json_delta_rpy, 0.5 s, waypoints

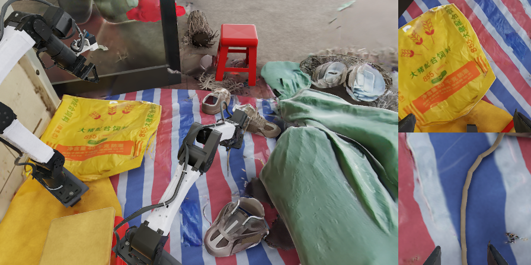R 612 -141 72, 45 19 -87, 37 -93 -1, 42. L 273 279 461, 44 1 -90, 3 -100 1, 92. Camera -107 -495 969, 55 41 -72, 60 -80 0

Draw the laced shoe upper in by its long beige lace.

{"right": {"position": {"x": 4.4, "y": 4.2, "z": -10.1}, "rotation": {"roll": 0.2, "pitch": -0.5, "yaw": 0.4}}}
